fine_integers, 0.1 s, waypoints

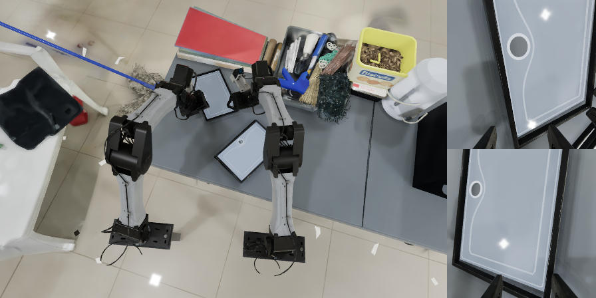R 523 -50 35, 17 55 -82, 52 -76 -40, 47. L 487 74 42, 28 -39 -88, 29 -84 46, 48. Camera 5 -45 902, 35 2 -94, 9 -100 1
52329,-4996,3506,-25088,-6413,-4261,4706,48720,7406,4232,26300,4928,2970,4821

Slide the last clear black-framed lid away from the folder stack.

52989,-4913,2678,-25311,-6333,-4757,4760,48649,7060,3304,26120,4915,2729,4690
